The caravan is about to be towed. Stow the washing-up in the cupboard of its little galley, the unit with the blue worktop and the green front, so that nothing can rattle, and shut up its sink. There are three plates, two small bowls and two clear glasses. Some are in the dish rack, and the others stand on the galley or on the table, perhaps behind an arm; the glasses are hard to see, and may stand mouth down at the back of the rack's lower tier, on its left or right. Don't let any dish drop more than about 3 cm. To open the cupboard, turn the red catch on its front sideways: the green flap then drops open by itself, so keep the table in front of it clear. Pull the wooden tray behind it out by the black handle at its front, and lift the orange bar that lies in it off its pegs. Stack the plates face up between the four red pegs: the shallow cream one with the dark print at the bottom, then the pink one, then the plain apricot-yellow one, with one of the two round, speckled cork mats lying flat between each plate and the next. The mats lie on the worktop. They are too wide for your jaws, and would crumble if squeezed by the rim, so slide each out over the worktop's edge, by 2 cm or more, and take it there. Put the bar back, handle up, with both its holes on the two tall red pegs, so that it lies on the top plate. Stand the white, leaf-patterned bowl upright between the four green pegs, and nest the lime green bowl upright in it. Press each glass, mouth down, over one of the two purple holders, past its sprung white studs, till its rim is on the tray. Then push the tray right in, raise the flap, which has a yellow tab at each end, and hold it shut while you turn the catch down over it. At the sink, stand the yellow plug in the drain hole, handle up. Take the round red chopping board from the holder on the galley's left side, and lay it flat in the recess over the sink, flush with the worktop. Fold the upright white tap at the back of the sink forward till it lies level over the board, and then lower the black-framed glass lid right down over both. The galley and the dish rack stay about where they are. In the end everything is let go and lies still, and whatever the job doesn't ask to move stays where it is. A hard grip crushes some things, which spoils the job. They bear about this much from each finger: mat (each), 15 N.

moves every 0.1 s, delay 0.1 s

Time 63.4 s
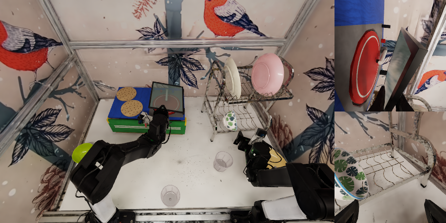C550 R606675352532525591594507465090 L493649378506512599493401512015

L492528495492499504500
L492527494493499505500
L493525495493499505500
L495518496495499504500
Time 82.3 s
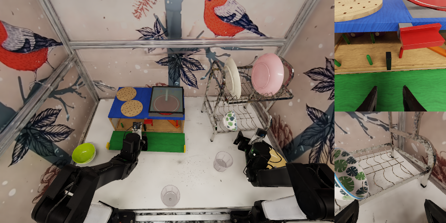C550 R606675352532525591594507465090 L463681357509546588599500490036

L505503532506502499500
L505496532506502499500
L504497520504502500500
L503502515
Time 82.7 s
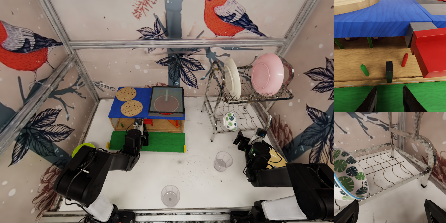C550 R606675352532525591594507465090 L463682366510541591599499490036

L503507512
L502509514
L501509510
L501509507
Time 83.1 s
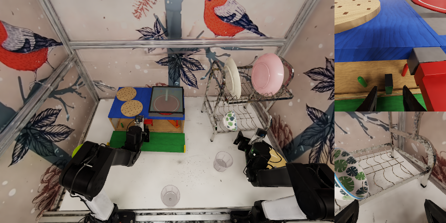C550 R606675352532525591594507465090 L464681370510540591599498489036

L501509506498501502500
L501509508498501502500
L501510508498501502500
L501511508497501502500
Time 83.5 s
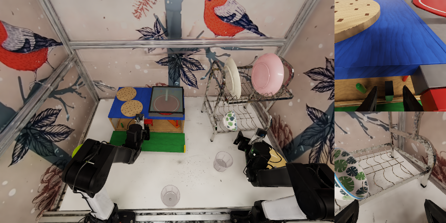C550 R606675352532525591594507465090 L464681373510539592599498489036

L501512505497501502500
L501511502497501502500
L500512499497501503500
L500512498496501503500
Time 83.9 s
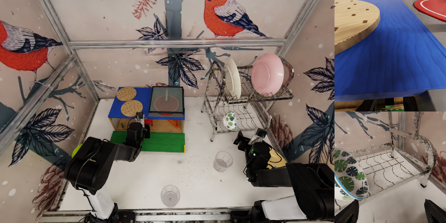C550 R606675352532525591594507465090 L464681375511538592599498489036

L500512498497501503500
L500513498496501502500
L500511498497501502500
L500507499
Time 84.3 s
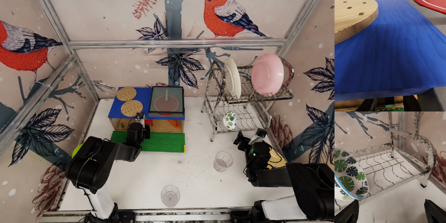C550 R606675352532525591594507465090 L464682375511540591599499489036

L500504499
L500502499
L499502500
L500501500499500500495
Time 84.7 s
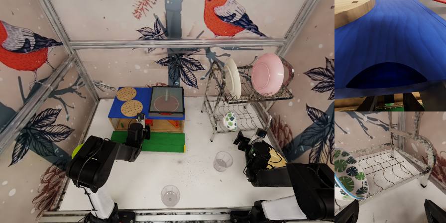C550 R606675352532525591594507465090 L464683375511541591599500488036

L500501500499500500495
L500500500500500500492
L500499500500500500492
L500499500500500500492
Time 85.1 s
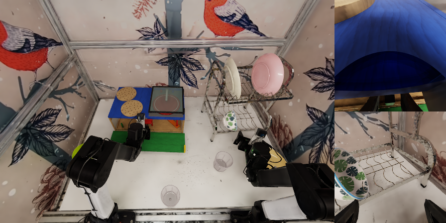C550 R606675352532525591594507465090 L464684375511542590599500488027

L500499500500500500492
L500499500500500500492
L500499500501500500492
L500499500501500500493
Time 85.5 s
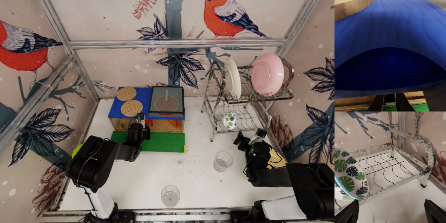C550 R606675352532525591594507465090 L464684375511542590599500488015

L500498500501500500494
L500499500501500500495
L500499500501500500495
L500499487501500500506
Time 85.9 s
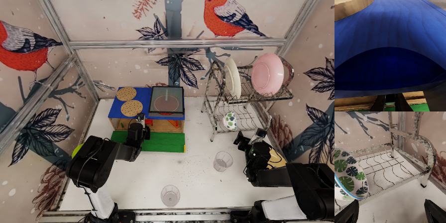C550 R606675352532525591594507465090 L464684375511542590599500488013

L500499473
L498500460499500500500
L496501453496499501500
L496501454493499502500
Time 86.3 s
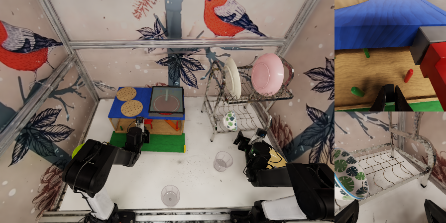C550 R606675352532525591594507465090 L464684368511541590599499488013

L496501454492499502500
L496502453490499502500
L496502453490499502500
L496502453490499502500
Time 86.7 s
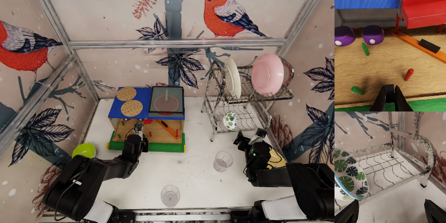C550 R606675352532525591594507465090 L463684352511550586599499488013

L496502453490499502500
L496502454490499502500
L496502455490499502500
L497502456491499502500
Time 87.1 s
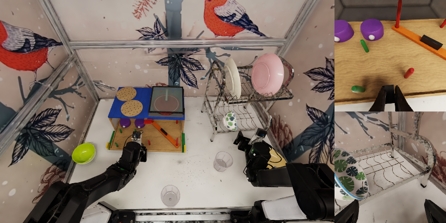C550 R606675352532525591594507465090 L463684340510557582599500488013

L497503458491499502500
L497502470494499501500
L497502474494499501500
L498502475494500501500
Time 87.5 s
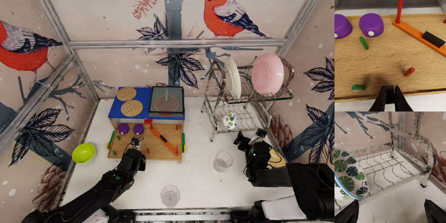C550 R606675352532525591594507465090 L462684330509563577599499489013

L498503474494500501500
L498503480496500501500
L498503483496500501500
L498502485497500501500
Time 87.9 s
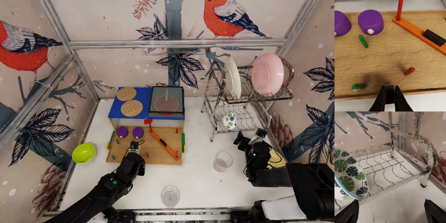C550 R606675352532525591594507465090 L462684324509566574599499489013

L498503484497500501500
L498503485497500501500
L498502485497500501500
L498502486497500501500
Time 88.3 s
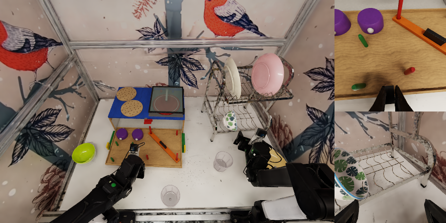C550 R606675352532525591594507465090 L462684321509568573599499489013

L498502486497500501500
L499503489497500501500
L499502492
L499502494
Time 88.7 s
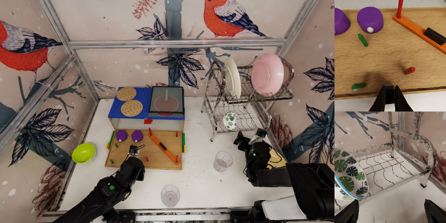C550 R606675352532525591594507465090 L462684318508569572599499489013

L499502494
L499502494
L499502494
L499502495
L499502497
